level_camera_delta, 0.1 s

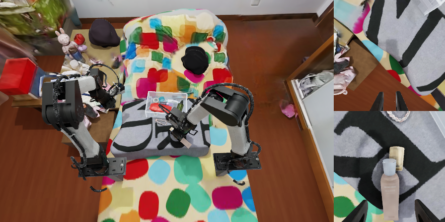R 67 932 368, -16 98 12, 67 2 74, 62. L -300 822 488, 15 98 12, 67 -1 -74, 16. Camera 996, 0 88 48, 100 0 0

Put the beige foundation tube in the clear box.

R504504498500500499500 L500500500500500500501
